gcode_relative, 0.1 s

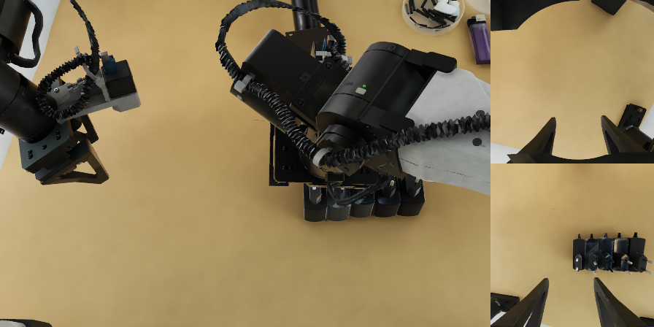R 232 -13 137, 26 14 -96, 2 -99 -14, 62. L 248 252 128, -7 -35 -94, -90 -39 21, 62. Camera -4 0 701, 38 10 -92, 3 -99 -10

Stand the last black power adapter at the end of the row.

T1 G91 G1 X0.0 Y0.0 Z0.0 A0.0 B0.0 C0.0 S62.3
T2 G91 G1 X0.0 Y0.0 Z0.0 A0.0 B0.0 C0.0 S62.6
